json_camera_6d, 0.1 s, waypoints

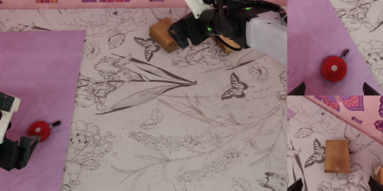R 101 -177 793, -45 -17 87, 78 -55 30, 89. L -265 82 706, 34 -22 92, 91 34 -25, 77. Camera 703, -4 -53 -85
{"right": {"position": [0.101, -0.177, 0.793], "rotation": [-0.430, -0.816, -0.385, 0.781, -0.551, 0.296], "gripper": 0.089}, "left": {"position": [-0.265, 0.082, 0.706], "rotation": [0.259, -0.913, -0.314, 0.905, 0.343, -0.250], "gripper": 0.077}}

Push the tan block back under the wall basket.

{"right": {"position": [0.101, -0.176, 0.795], "rotation": [-0.431, -0.819, -0.378, 0.784, -0.547, 0.292], "gripper": 0.090}, "left": {"position": [-0.265, 0.082, 0.706], "rotation": [0.258, -0.914, -0.312, 0.908, 0.340, -0.245], "gripper": 0.078}}
